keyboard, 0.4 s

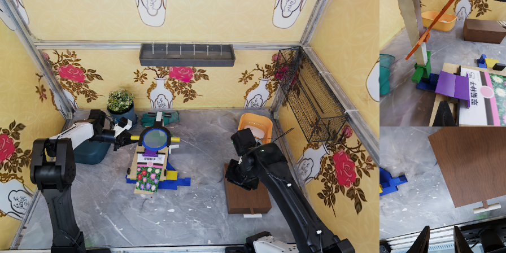R 169 695 340, -9 98 19, 92 16 -35, 30. L -225 768 567, 92 37 11, 13 -3 -99, 0. Camera 902, 1 76 65, 100 -1 0

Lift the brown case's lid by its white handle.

R> d17 f21 s21 k2 e16 j2
